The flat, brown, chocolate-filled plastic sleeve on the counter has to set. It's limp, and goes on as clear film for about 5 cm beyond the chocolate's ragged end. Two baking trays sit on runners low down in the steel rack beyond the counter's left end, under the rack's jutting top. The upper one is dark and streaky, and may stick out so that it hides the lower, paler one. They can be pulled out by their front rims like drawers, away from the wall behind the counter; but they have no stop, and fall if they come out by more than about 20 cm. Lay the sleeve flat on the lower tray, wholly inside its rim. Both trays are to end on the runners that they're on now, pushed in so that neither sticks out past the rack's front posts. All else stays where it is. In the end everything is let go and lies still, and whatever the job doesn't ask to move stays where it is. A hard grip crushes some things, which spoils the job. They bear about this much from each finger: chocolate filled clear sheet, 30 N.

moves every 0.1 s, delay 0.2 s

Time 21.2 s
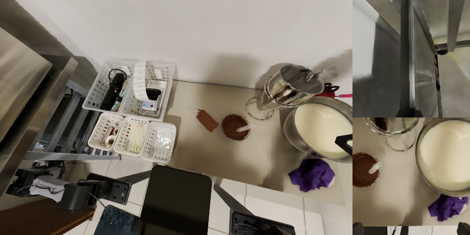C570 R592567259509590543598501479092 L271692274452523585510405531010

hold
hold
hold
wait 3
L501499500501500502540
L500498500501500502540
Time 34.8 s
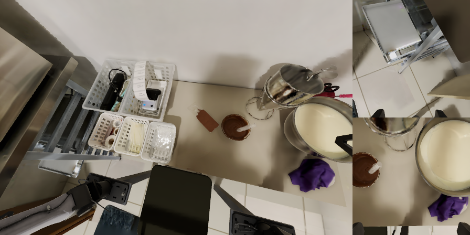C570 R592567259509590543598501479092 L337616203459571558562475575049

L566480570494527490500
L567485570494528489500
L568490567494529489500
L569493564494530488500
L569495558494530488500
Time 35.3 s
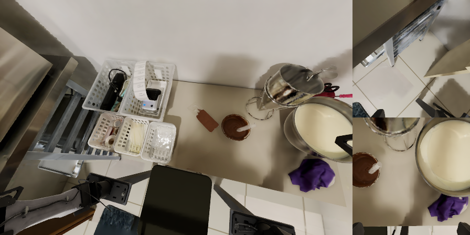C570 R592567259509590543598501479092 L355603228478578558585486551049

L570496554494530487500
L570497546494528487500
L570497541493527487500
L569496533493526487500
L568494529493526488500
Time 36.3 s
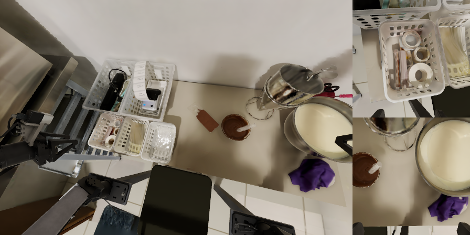C570 R592567259509590543598501479092 L403596270536583543589482459051

L565481515496526492505
L568481515497526492507
L569480517499527493505
L571482518501526493507
L573483520502526493505
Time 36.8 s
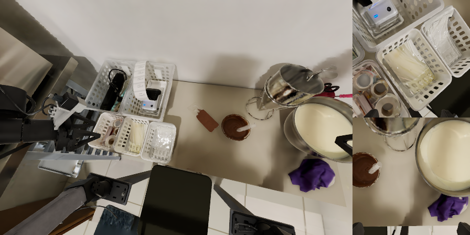C570 R592567259509590543598501479092 L430589276554582520561478424062

L576486519504525493507
L579488519505525493500
L580493517505525493506
L581497517506524492500
L580503516506523492506
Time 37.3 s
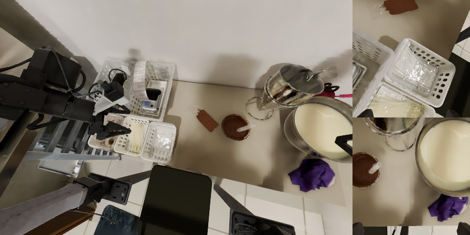C570 R592567259509590543598501479092 L461586281561579498523479405073

L579507515506522492505
L576511514507521493506
L574515513508521492500
L569520510508520492500
L566522510507520492500
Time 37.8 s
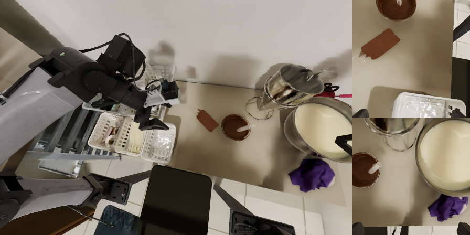C570 R592567259509590543598501479092 L492590285562577482490485402081

L560525510506519493500
L556527511506518493500
L545532512505517494500
L538536513503517495500
L528540516502517496500
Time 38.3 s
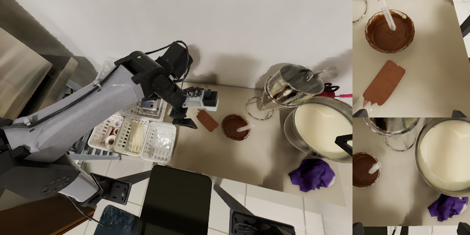C570 R592567259509590543598501479092 L515601288561575474466494406082

L519544515500518497500
L509545510498517499500
L501545506495516501500
L496541501494514501500
L492538500493512501500
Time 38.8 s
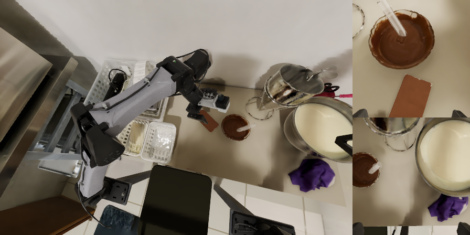C570 R592567259509590543598501479092 L528615296559574467448504415082

L488532498493509502500
L489527498493507502500
L489518496493505502500
L491513495493503502500
L490510494492501503500
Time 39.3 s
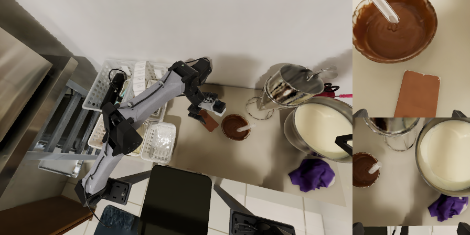C570 R592567259509590543598501479092 L529626298555574461437505422082

L491510495492500503500
L491510496492500503500
L491512496492500503500
L491511496493500503500
L493507496494500502500
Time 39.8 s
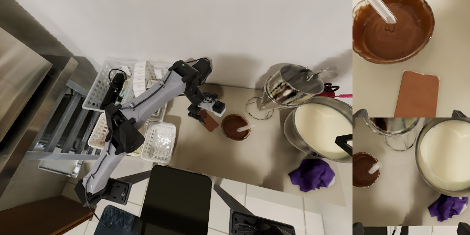C570 R592567259509590543598501479092 L528626298554573459436504424082

L497502497497500501500
L500499498
L501499499
hold
hold
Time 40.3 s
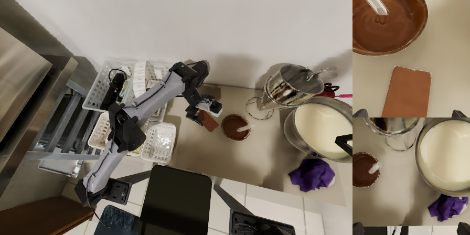C570 R592567259509590543598501479092 L526629297552572454436498423082

hold
L503505500
L504511500
L506518500
L507525500
L507528500
L508529499
L508525499
L508522499
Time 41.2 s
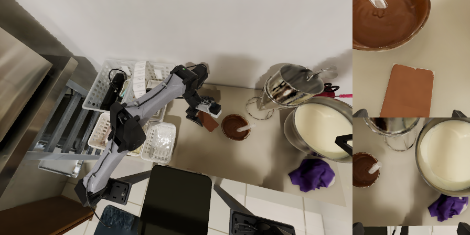C570 R592567259509590543598501479092 L526633297552572454436498423082

L507518499
L506516499
L505513499
L505510499
L504510498
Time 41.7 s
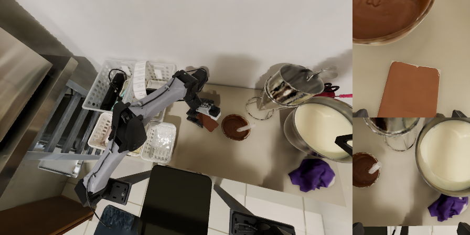C570 R592567259509590543598501479092 L527638297552572454435499424082

L504510498
L504510498
L504507498
L502505499
L501503500
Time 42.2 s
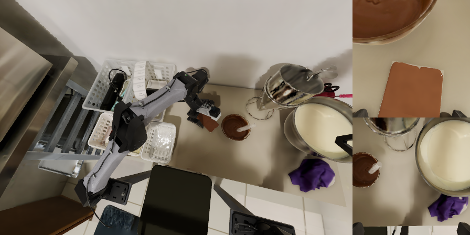C570 R592567259509590543598501479092 L528640297553572455436499424082

L499503500
L498503500
L498503500
L498503500
L498503500
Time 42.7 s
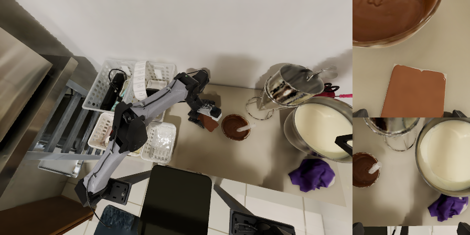C570 R592567259509590543598501479092 L529640297553571455436499423082

L498503500
L498502500
L498500500
L498500500500500501495
L498500500500500501495
L498500500500500501492
L498500499500500502492
L498500499500500501492
L498500499500500501492
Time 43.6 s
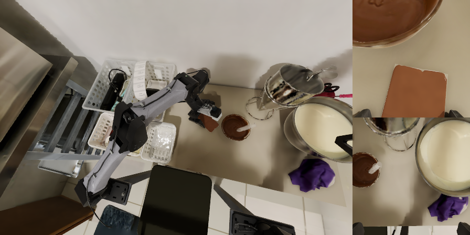C570 R592567259509590543598501479092 L529640297554571455436500423074

L497500499500500501492
L497500499500500502492
L497500499500500502492
L497500499500500502492
L497500500500500502492
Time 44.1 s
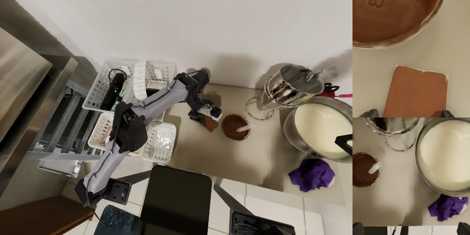C570 R592567259509590543598501479092 L529640297554571455436500423060

L497500500500500502492
L497500500500500502492
L497500500500500502493
L497500500500500502495
L497500499500500502495
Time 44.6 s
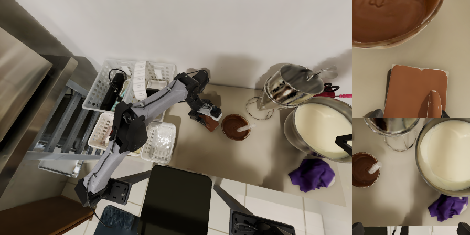C570 R592567259509590543598501479092 L529640297554571455436500423053

L495495500500500502506
L493490502
L490480502500497502500
L488471503500496501500
L488458502501493500500
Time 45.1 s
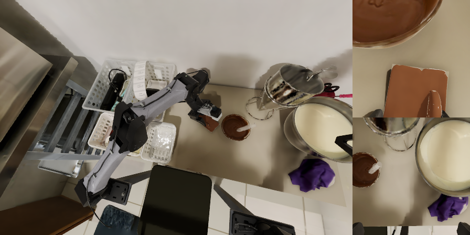C570 R592567259509590543598501479092 L529640297553571455436499423053

L490445504502491499500
L494429505503488496500
L500414507505487492500
L502409505506486491500
L505410504506486490500
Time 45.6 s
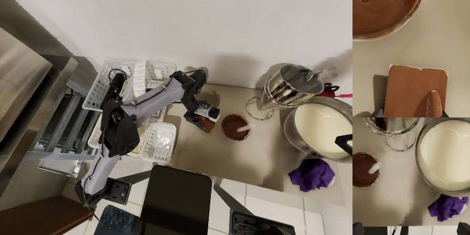C570 R592567259509590543598501479092 L522634293549575455442489419052

L506422503506487490500
L507433502505489490500
L508450504505492490500
L510460505505496490500
L511466505506498490500
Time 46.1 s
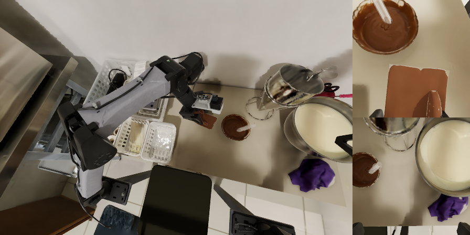C570 R592567259509590543598501479092 L520613292554576464456490411052

L512467505507500489500
L512466505507500488500
L512466505507500488500
L511468505507501489500
L510474503505501490500
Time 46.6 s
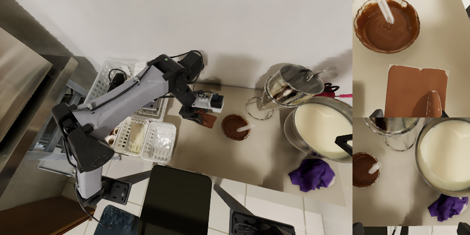C570 R592567259509590543598501479092 L520611292555576466459489409052

L508484501502501493500
L506493500500501496500
L503499499
L502500500
hold
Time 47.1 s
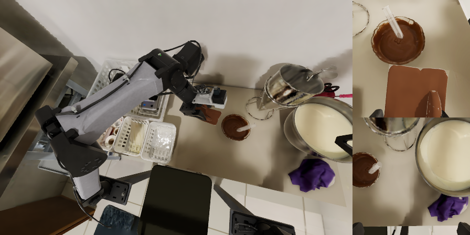C570 R592567259509590543598501479092 L522604293561573470458498409052

hold
hold
hold
L500503501
L500504500
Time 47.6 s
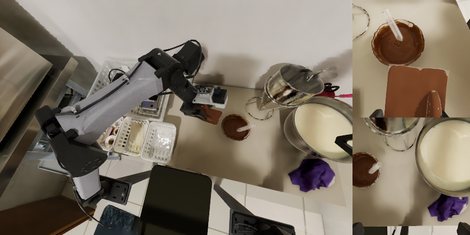C570 R592567259509590543598501479092 L523603293562572470458499409052

L499505500
L499505500
L499506500
L499505499
L499505500
L499505500
L499505500
L499503500
hold
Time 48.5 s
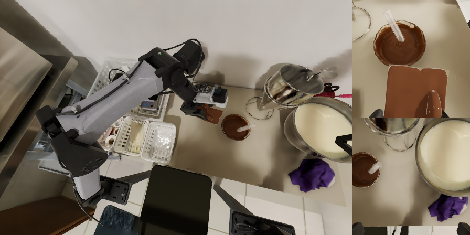C570 R592567259509590543598501479092 L523603293562572470458499409052

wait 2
L496485499501496500500
L493469498501492500500
L483449495501486501500
L473429492503481501500
L455419488503476501500
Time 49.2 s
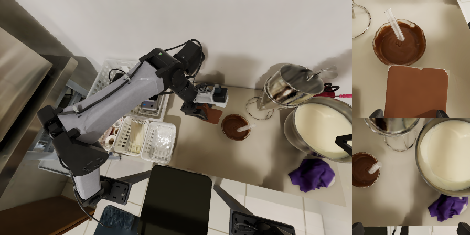C570 R592567259509590543598501479092 L523603293562572471461496408052

L441422486501473502500
L426443487497471505500
L417463493495470506500
L409485496493470507500
L406495494492471507500
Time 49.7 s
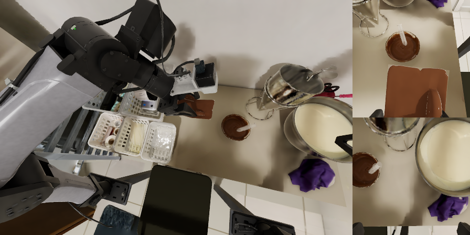C570 R592567259509590543598501479092 L507575287569571488485498401052

L407501491493472506500
L408504488494474505500
L409511484495474504500
L410515481495474504500
L413519477496474503500
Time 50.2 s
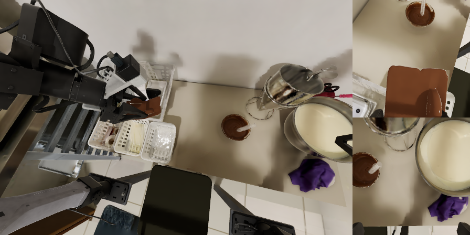C570 R592567259509590543598501479092 L471572286567574505522487403052

L416519474497475503500
L420522471498475503500
L424524468498475502500
L429528465498474502500
L433530464498474502500
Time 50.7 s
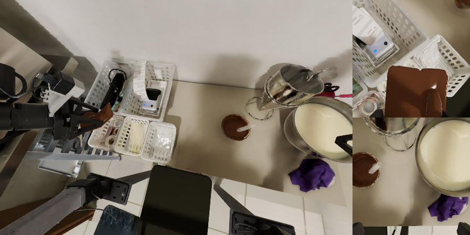C570 R592567259509590543598501479092 L434578282556577529562484423052

L438531462499475502500
L441531462499475501500
L444531459500476501500
L447530457501476501500
L451530452501477500500
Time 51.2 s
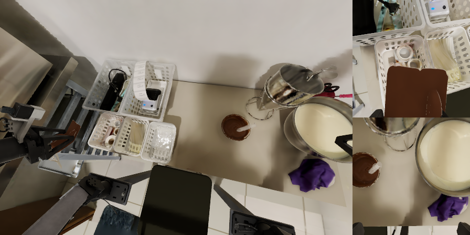C570 R592567259509590543598501479092 L401589270535580549591484461052

L454530450502477499500
L457529446504476498500
L460528445505476499500
L462528444507476501500
L462529443508476504500
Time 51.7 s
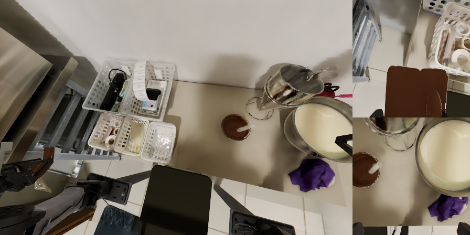C570 R592567259509590543598501479092 L376600249511579560598482506052

L463531442509476506500
L463532442510476507500
L461536445510477509500
L458537447511478511500
L451540453510481514500
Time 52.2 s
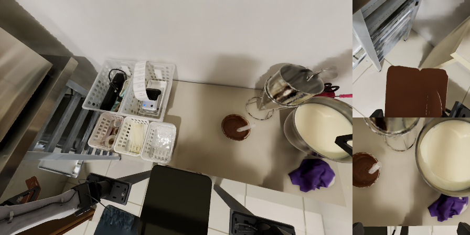C570 R592567259509590543598501479092 L359612223485572568588478542052

L444541456510483517500
L435542464508486519500
L431543471508488519500
L428544480508491518500
L426544487508493518500
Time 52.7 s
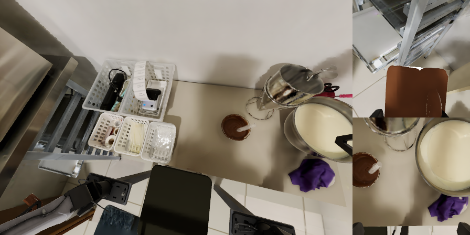C570 R592567259509590543598501479092 L341633206462559571578479559052

L424543497507496517500
L424542501507496517500
L424540504507497517500
L425539505507497517500
L428537507507498517500
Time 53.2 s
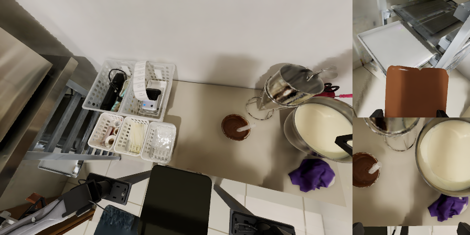C570 R592567259509590543598501479092 L314656204450545574577485562052

L430534508507499517500
L436530510508500517500
L441527511510501517500
L451521517511501517500
L458516523511501516500
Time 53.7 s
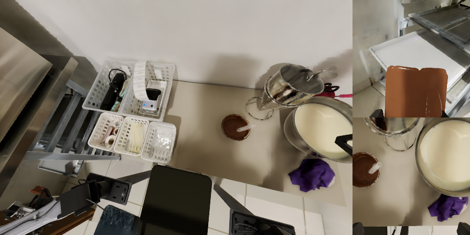C570 R592567259509590543598501479092 L288678208443530576578492562052

L468508533509499513500
L473500540508498512500
L478494544505495510500
L479494543502491509500
L481498538499488506500
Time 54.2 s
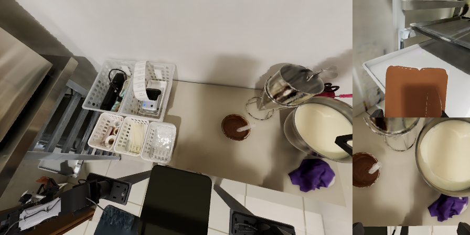C570 R592567259509590543598501479092 L276690222443513581581493558052

L481503534497486504500
L483510528494485502500
L485516525493484500500
L487523522491484497500
L490529519490485494500
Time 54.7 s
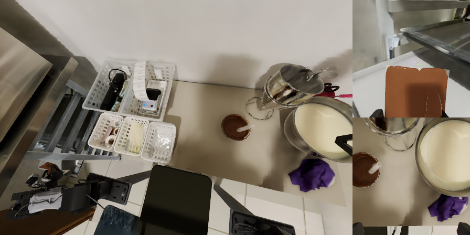C570 R592567259509590543598501479092 L271693241439513578579495562052

L492534516488485491500
L492536513487486489500
L492536510485486489500
L491534508485487489500
L489530506485488489500
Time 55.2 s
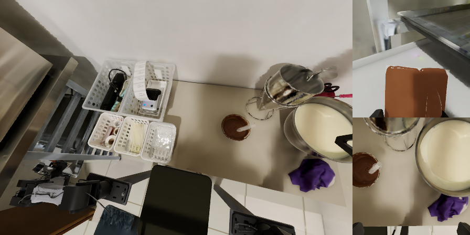C570 R592567259509590543598501479092 L269701253434526571572495569052

L488529504485489488506
L491529501485490488500
L491527500485491489500
L494526500486492490500
L495526499486493490500
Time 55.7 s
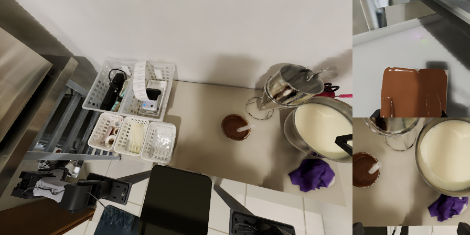C570 R592567259509590543598501479092 L266709260435545561567495574051

L497523498488494491500
L498521497489494493500
L499515494491495495500
L500512493493495498500
L499508492494496500500
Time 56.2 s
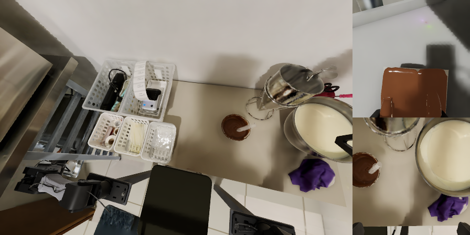C570 R592567259509590543598501479092 L264715262439558554564495577051

L498506492494496501500
L498505492495497501500
L498506492495497501500
L499505493495497501500
L499505494496497500500
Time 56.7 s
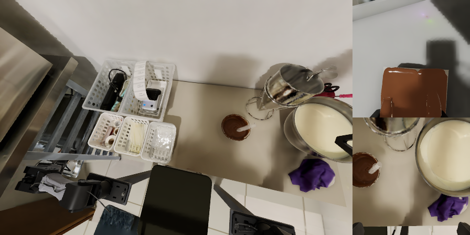C570 R592567259509590543598501479092 L265716262440560553563495577051

L501505495498498500500
L501504495
L501504496
L502503498
L502503498
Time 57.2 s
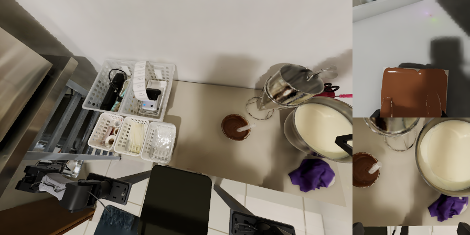C570 R592567259509590543598501479092 L264717262439561550562499578051

L502503498
L502503499
L502503499
L502503499
L502503499
L502503499
L502503499
L502503499
L502502499
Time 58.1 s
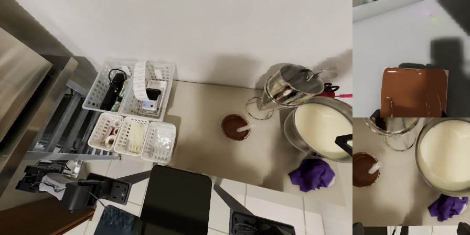C570 R592567259509590543598501479092 L264717262438561550562499578051

L502503499500500499538
L502503499500500499538
L502502500500500499521
hold
L502500501
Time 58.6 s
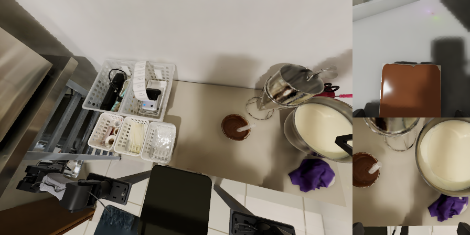C570 R592567259509590543598501479092 L264717262437561549562500579088

hold
L501496501
L501493501502500500500
L499487501503500501500
L497481502504501502500
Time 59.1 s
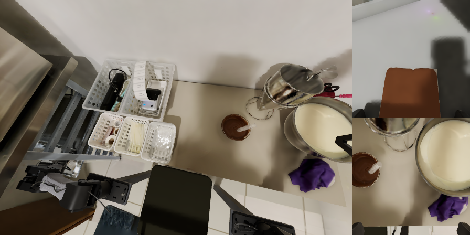C570 R592567259509590543598501479092 L264717261437560549562500579088

L493473503504501503500
L489466504506501505500
L484460505507501507500
L479453506508501509500
L475449507509502510500
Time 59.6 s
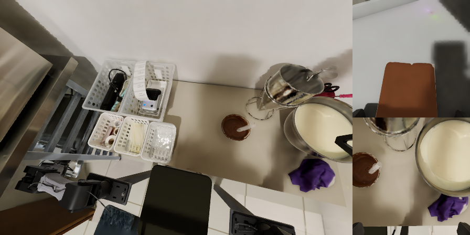C570 R592567259509590543598501479092 L266717261435559549560500580088

L472445508509502511500
L472446509508503511500
L472446510507503511500
L472446510507504511500
L472447510507504511500
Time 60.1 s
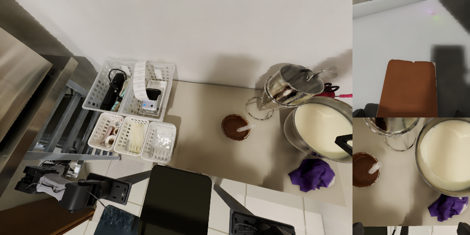C570 R592567259509590543598501479092 L267717260434557549559498581088

L472447510506504511500
L472447510506504512500
L472448510506504512500
L474452509504503511500
L480463507503502509500
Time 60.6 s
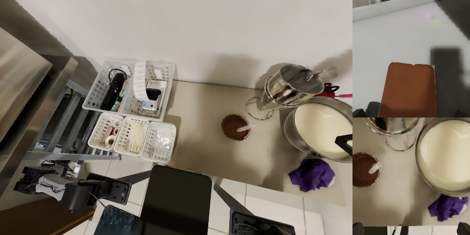C570 R592567259509590543598501479092 L266715260434555551559496581088

L489480504501501505500
L499497502
L506510500
L506512500
L506512500
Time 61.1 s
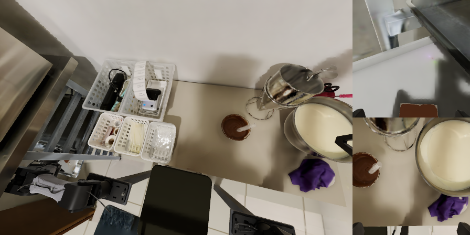C570 R592567259509590543598501479092 L258701263430546555561500579088

L506511500
L506511499
L506511499
L506511499
L506511499
L505510499
L505510499
L505510499
L504509499
L504508498
L502506498
L500502499
